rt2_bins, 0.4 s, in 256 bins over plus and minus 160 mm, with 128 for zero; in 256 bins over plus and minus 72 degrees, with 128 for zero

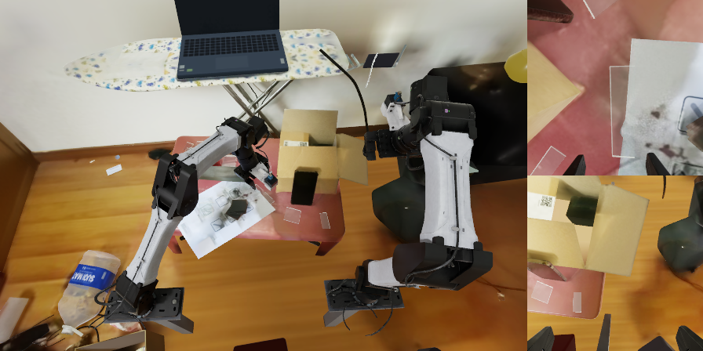R 281 -350 305, 47 1 -88, 3 -100 0, 95. L 365 -24 56, -13 -27 -96, -64 76 -13, 48. Camera -168 -24 859, 57 -2 -82, -5 -100 -1

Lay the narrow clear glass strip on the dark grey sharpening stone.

0 128 128 128 128 128 128 0 128 128 128 128 128 128 126
